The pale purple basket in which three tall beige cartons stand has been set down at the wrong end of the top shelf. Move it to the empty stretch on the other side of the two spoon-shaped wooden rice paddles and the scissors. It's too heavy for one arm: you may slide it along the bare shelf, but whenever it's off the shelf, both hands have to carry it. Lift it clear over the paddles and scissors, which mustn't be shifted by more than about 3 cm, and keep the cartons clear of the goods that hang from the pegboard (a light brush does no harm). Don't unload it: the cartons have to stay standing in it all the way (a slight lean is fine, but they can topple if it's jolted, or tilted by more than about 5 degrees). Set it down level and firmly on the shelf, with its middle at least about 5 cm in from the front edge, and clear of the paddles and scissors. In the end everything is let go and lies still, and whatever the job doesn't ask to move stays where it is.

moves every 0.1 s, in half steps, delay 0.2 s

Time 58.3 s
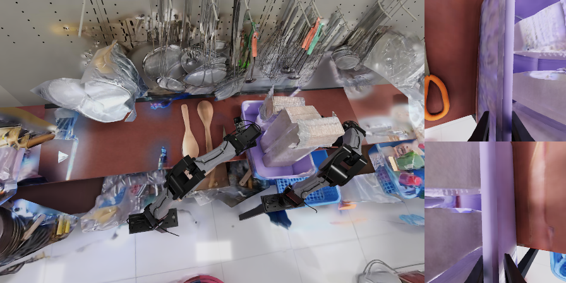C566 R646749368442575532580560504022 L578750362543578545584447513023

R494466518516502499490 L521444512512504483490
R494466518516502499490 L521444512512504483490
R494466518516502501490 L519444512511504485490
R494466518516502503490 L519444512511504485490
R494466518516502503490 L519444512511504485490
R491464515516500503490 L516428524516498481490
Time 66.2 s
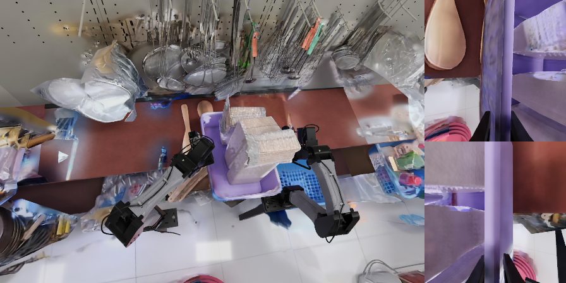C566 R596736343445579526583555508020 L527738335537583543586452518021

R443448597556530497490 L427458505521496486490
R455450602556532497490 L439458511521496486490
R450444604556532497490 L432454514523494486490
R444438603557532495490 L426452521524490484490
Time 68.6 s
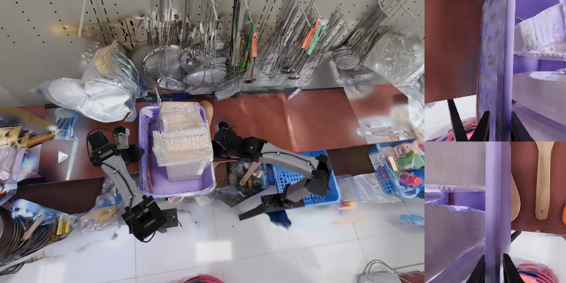C566 R527735343448580529585552510019 L459737336542579545583447516022

R447442602548526500490 L441444535530486461490
R455442600548526500490 L451444534530486461490
R449440602548526502490 L445444535530486463490
R447438602546526504490 L445444533530484461490
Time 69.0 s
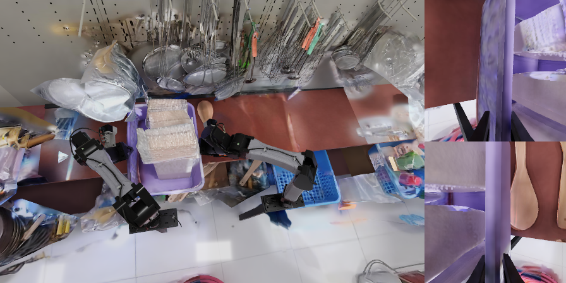C566 R514735346448580529585551511019 L445736337541578547583447516022

R463436599546526504490 L459444532530484461490
R459438599548524506490 L461450531530482461490
R459436599545524508490 L465454529530482459490
R453442598545524508490 L461460533532482461490
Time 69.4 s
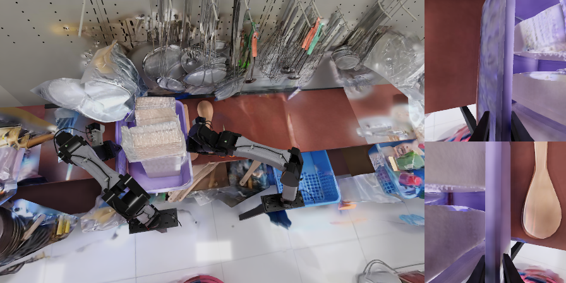C566 R503735347447580529585552513019 L435736338540578547583447517022

R451448598545522510490 L463466535534482461490
R466456591545522508490 L479484532532482459490
R474460590545520508490 L493498534530482455490
R484470591545522510490 L505502531530484457490
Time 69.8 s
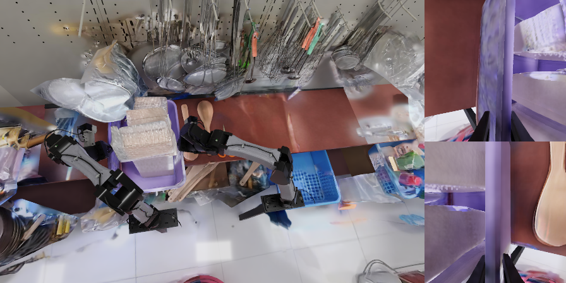C566 R496737348447580528584552514019 L428738338539578548583447518022

R486478593545522510490 L512506527528484456490
R488480591545522510490 L516504526528484456490
R488480591545522512490 L516502526530482457490
R488478591545522512490 L518498526530482457490
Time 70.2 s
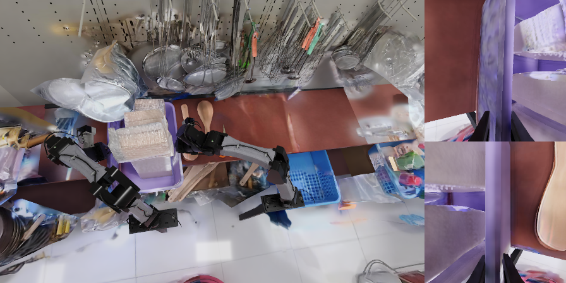C566 R494742348448581528585550513019 L425744339540578547582446518022

R490474591545522512490 L520492526530482457490
R488478593545522514490 L522494522526484456490
R488480593545524514490 L526494518522484456490
R490476593543524514490 L529492517522484456490
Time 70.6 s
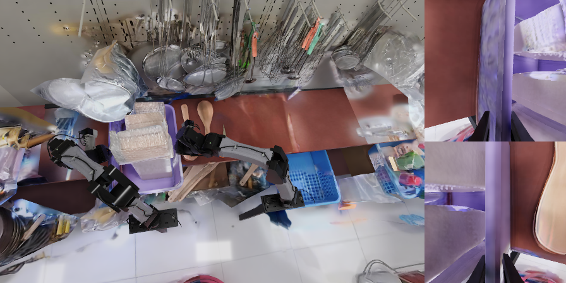C566 R494747348449581527586550513019 L425749339541578547582446519022

R492476594541524512490 L531496513518484453490
R492480592541524512490 L533500509514484453490
R494484592539526510490 L534506507512484453490
R494490592539526510490 L536512503510484453490
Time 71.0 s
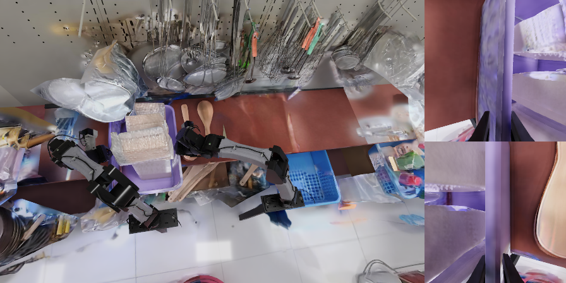C566 R493749348448581528585550513019 L425750339540578548583447518022

R494494592539526510490 L536516501508486453490
R494500592537526509490 L536522499506486454490
R494500592537526509490 L536522499506486454490
R494500592537526509490 L536522499506486454490
R494500592537526509490 L536522499506486454490
R494500592537526509490 L536522499506486454490
R494498592537526509490 L536522499506486454490
R494500590537526509490 L536522499506486454490
R494500590537526509490 L536522499506486454490
R494498590537526507490 L536522499506486454490
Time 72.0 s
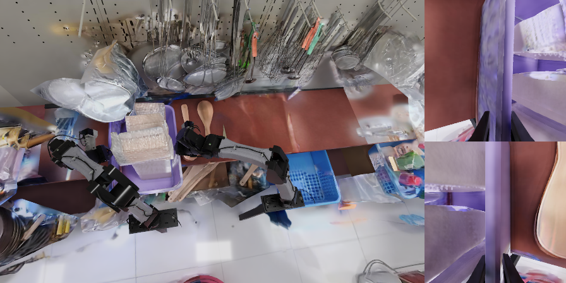C566 R493749348448580528585551513019 L425750339540578548583447518022

R494498590537526507490 L536522499506486454490
R494498592537526507490 L536522499506486454490
R495500580534526507490 L553520487498490452490
R498500570532524505490 L569518474491494449490
R498500564530524505535 L579516467485496448531
R501500558528524503535 L588516458481498446531
R501502558526524502525 L588516458479498446524
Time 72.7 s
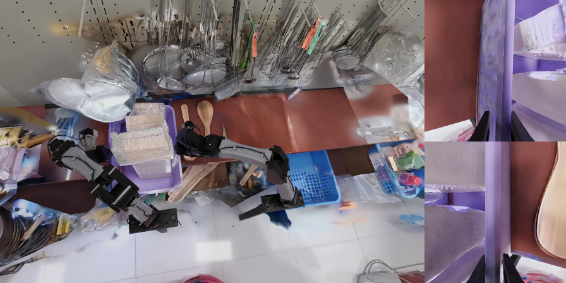C566 R493749348447580528585551513023 L425750339540578548583447518025

R503504558526524500500 L590518458479500446500
R507498555528524501500 L588512456479500446500
R511494553528524503500 L585508453481498446500
R526474545532526505500 L571486444487498445500
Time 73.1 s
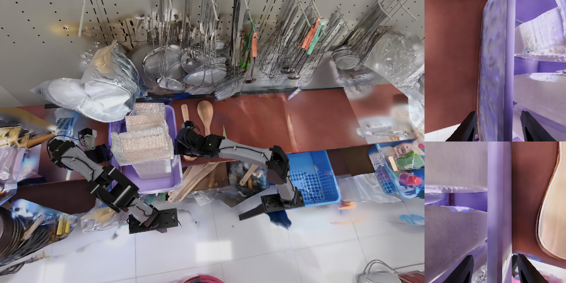C566 R493748348447580529584552513052 L424749339539578549583447517051

R539456538535526507500 L560464437491498443500
R543438530539524510500 L549456444497500449500
R540428524541522512500 L548460456500502454500
R528440523539522512500 L561480465496504451500
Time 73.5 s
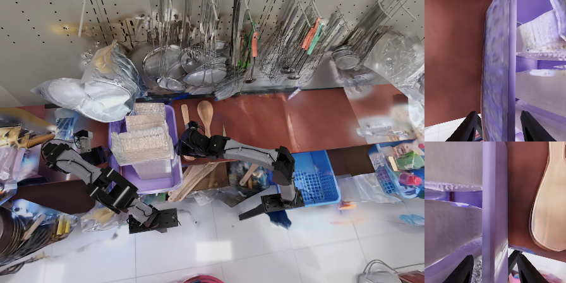C566 R498744347446579530584553513052 L420746336538577552584448517051

R526448518537520509500 L557484471498506454500
R529456517537518507500 L545484472502504456500
R524474528536520505500 L551492474498502452500
R513482531532518503500 L546500476498504454500
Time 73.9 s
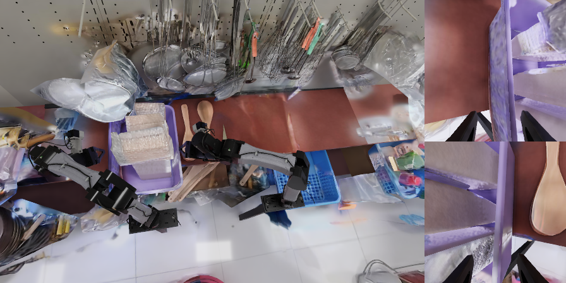C566 R503733341440573532580558517052 L415739334533576556587453512051

R505490537528516503500 L544506480498504456500
R501502538526518500500 L548510482498504454500
R500508540524518498500 L546512482498502454500
R496510542524518498500 L550516482498504452500
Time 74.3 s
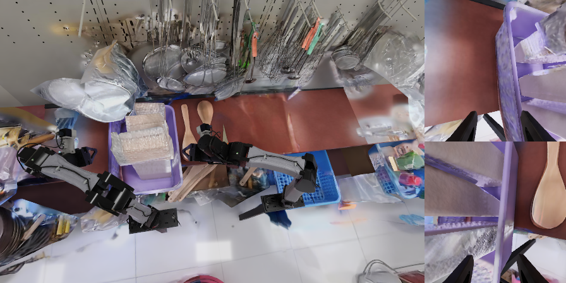C566 R507728337437571532578560521052 L409734333527575561592461507051

R498510544524518498500 L548518484498504452500
R498510544524520498500 L552520485498502452500
R498510544524520498500 L561526487495502447500
R498510544524520498500 L563526488493502445500
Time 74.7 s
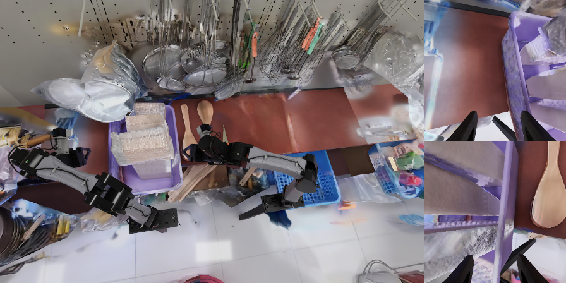C566 R507728337437571532577560521052 L404730332521574564595469504051

R498510544524520498500 L559524487493502447500
R498510544524520498500 L557524487493502449500
R498510544524520498500 L560528485493500447500
R498510546524520498500 L560532485493500447500
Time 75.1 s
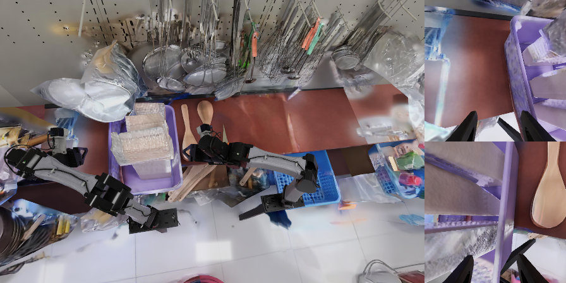C566 R507728337437571532577559521052 L401728332519573565597474502051

R498506548524520500500 L564536486491500445500
R498504546522518500500 L565538488491500443500
R500504542520518498500 L569538488491502443500
R500502540518518498500 L569540488489502441500
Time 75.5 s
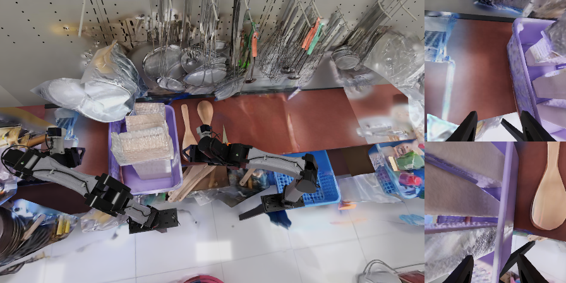C566 R507728337437570534577559523052 L400727332517573566597477502051

R502502540518518498500 L569540488489500441500
R500504540516518497500 L569542488489500441500
R500504540516518497500 L572544486489500439500
R500504540516518497500 L572544486489500439500
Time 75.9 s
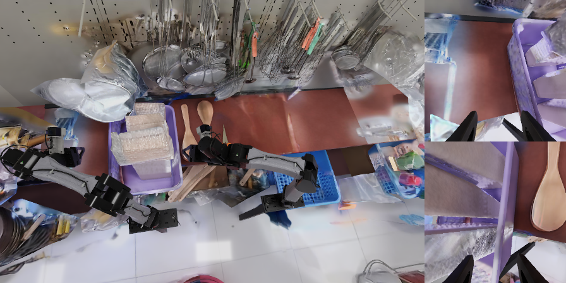C566 R507729337437569534577559523052 L399726332516573566597478501051

R500502540516518497500 L572544486489500439500
R500502540516518497500 L572544486489500439500
R501504538516518499500 L571544488489500439500
R501504536516516499500 L570540486489500443500
R501504534514516497500 L568526484490500451500
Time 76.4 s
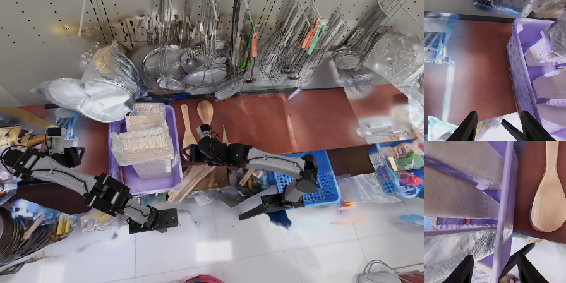C566 R507728338437569535578559523052 L400728332519573566597475501051

R503508534514516497500 L566514484490500457500
R503508532512516495500 L564514486490500459500
R503508532512516495500 L562514484490498459500
R503508532512516495500 L562514485490498459500
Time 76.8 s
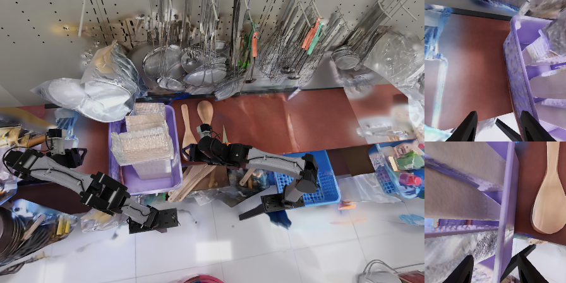C566 R506728338437568536577559523052 L401730332523572566595470501051

R503508532512516495500 L562514485490498459500
R503508532512516495500 L562514484490498459500
R501508528512514497500 L562514485490498459500
R502502524510512499500 L562514485490498459500
R500494518508508501500 L562514485490498459500
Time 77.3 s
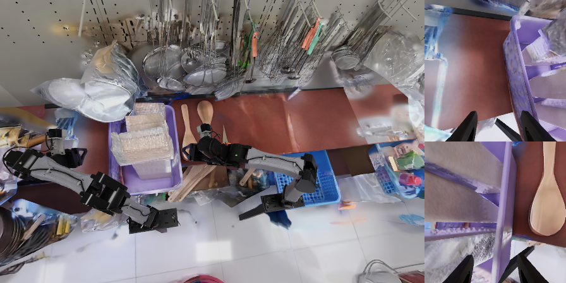C566 R507729339439569539579558522052 L401730332523572566595469501051

R501494514506506503500 L562514484490498459500
R501494512506506503500 L562514485490498459500
R501494512506506503500 L558510485491500463500
R501496512506506501500 L553508487491500465500
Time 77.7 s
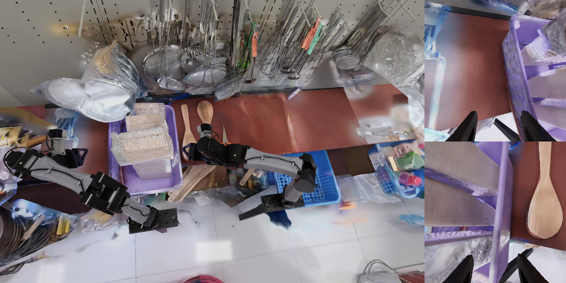C566 R507730341440569541579557522052 L401730332524572566595468501051

R501496512506506501500 L551508487491500465500
R501496512504506500500 L551508487491500467500
R501496510504506500500 L549508486491500467500
R501496510504504500500 L549508486491500467500
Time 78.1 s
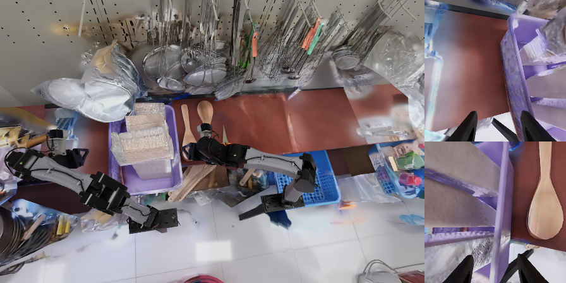C566 R507729341440568542579557522052 L402731332525571565594466501051

R501496510504504500500 L549508486491500467500
R501496510504506500500 L549508486491500467500
R501498510504504500500 L549508486491500467500
R501496510504504500500 L549508486491500467500
R501496510504504500500 L545508488493500469500
R501496510504504500500 L539506489492500473500
R501496510504506500500 L531502491494500479500
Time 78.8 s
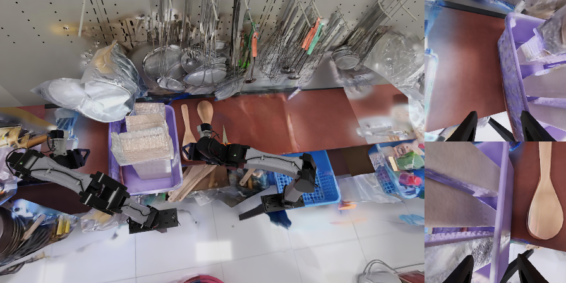C566 R507729341440568542579557522052 L404731332528571565593462501051

R501496510504506500500 L527498492495500484500
R501496510504504500500 L527498492495500486500
R501496508 L525498492495500486500
R501498508 L525498492495500488500
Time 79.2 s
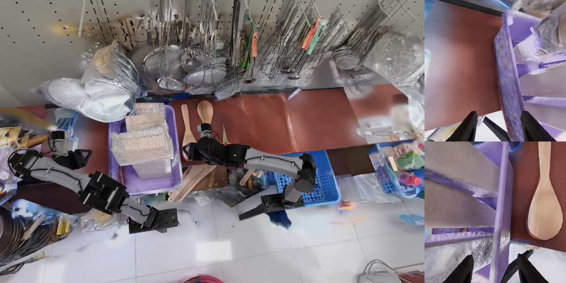C566 R507729341440568542579557522052 L405732331531570564591458502051

R501498508 L525498492495500488500
R501498508 L525498492495500488500
R501496508 L523496492495500488500
R501498508 L523496492495500488500
R499498508 L523496492495500488500
R499498508 L523496492495500488500
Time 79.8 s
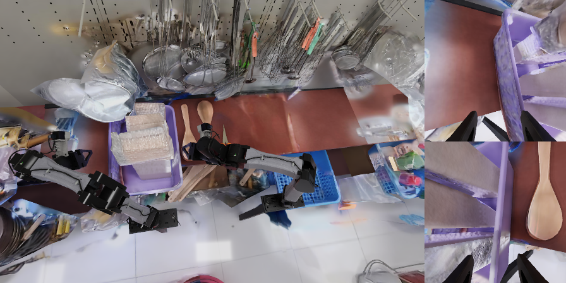C566 R507729341440568542579557522052 L406732331531570564591458502051

R499498508 L523496492495500488500
R499498508 L523496492495500488500
R499498508 L521496494495500489500
R499498506 L516496495497500492500
R500498504 L510498497
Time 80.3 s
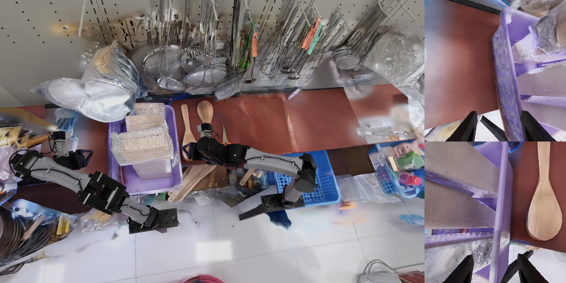C566 R507729341440568543579557522052 L407732331533570564590456502051

L508498499
L506498499
L506498499
L506498499
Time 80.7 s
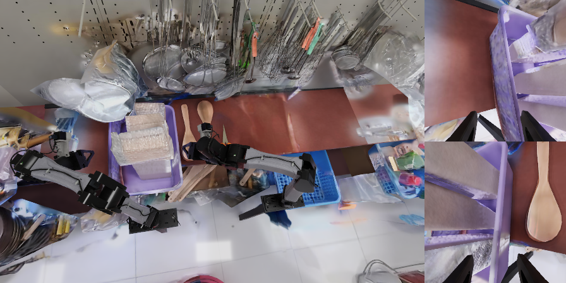C566 R507729342440567544580557521052 L408732331534569563589454502051

L506498499
L506498499
L506498499
L504498498
L504498500
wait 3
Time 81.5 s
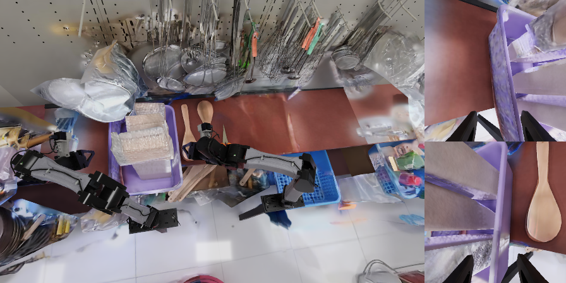C566 R507729342441567544580556521052 L408732330535569563588453503051

hold
hold
hold
hold
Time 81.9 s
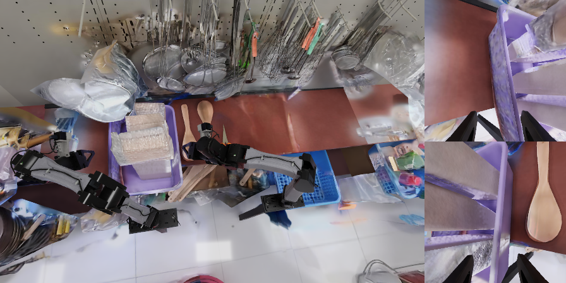C566 R507729342440567544580557521052 L408732330535569563588453503051

hold
hold
hold
hold
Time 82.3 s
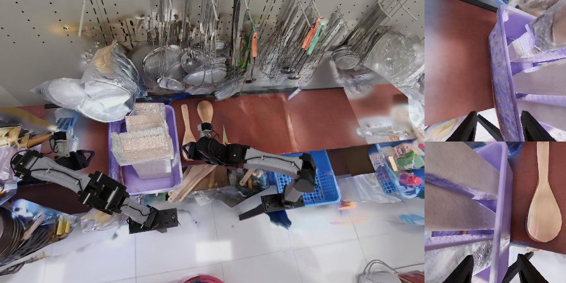C566 R507729342440567544580557521052 L408732330535569563588453503051

hold
hold
hold
hold
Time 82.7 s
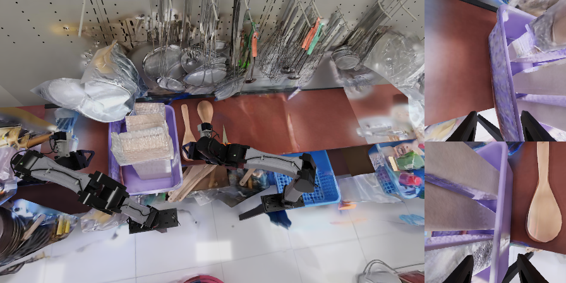C566 R507729342440567544580557521052 L409732330535569563588453503051

done
